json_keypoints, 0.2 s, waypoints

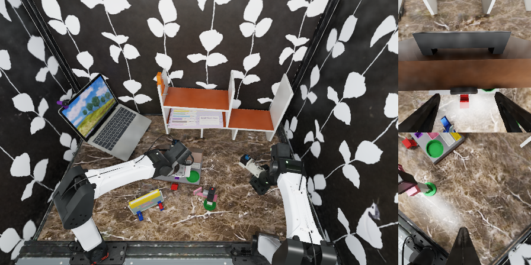R 226 -284 152, 29 29 -91, 71 -71 0, 0. L 319 27 113, 53 -8 -84, -14 -99 1, 96. Camera -131 -64 882, 65 -1 -76, 0 -100 2
{"right": {"points": [190.5, -318.8, 261.8, 218.5, -277.0, 152.4, 232.6, -291.1, 152.4]}, "left": {"points": [255.9, 36.8, 214.2, 311.6, -30.6, 113.7, 327.3, 83.9, 112.1]}}

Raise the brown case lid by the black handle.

{"right": {"points": [190.5, -319.1, 261.9, 218.5, -277.0, 152.6, 232.6, -291.1, 152.6]}, "left": {"points": [256.9, 36.9, 207.2, 312.7, -28.9, 105.7, 328.9, 86.1, 106.4]}}
